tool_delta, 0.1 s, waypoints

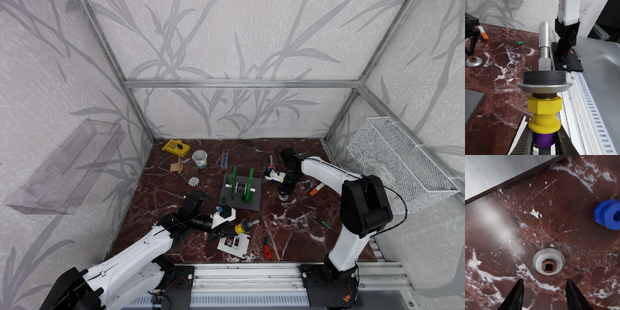R 249 736 389, -7 100 3, 51 1 86, 44. L 10 644 178, 92 38 -11, -3 -20 -98, 22. Camera 800, 0 77 64, 100 0 0

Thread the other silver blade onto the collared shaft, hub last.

R487507503499494505499 L500500500501500500490
